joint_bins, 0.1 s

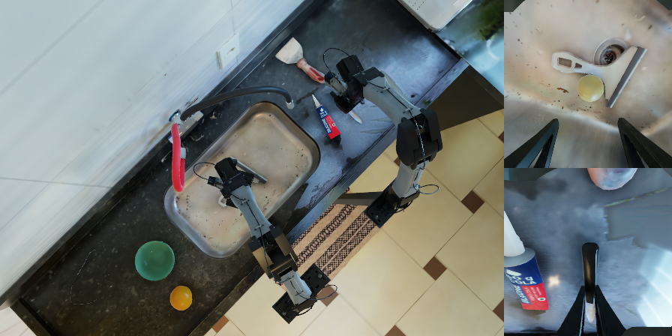R joints -19 119 83 -55 0 -18, 357 -356 178, -1 1 -100, -4 -100 -1, 15. L joints -14 132 93 -53 1 -43, 401 126 129, -4 -1 -100, 48 -88 -1, 83. Camera 350 117 1409, 6 -6 -100, -71 -71 0

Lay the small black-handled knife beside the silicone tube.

128 128 128 128 128 128 89 128 134 126 137 128 128 229
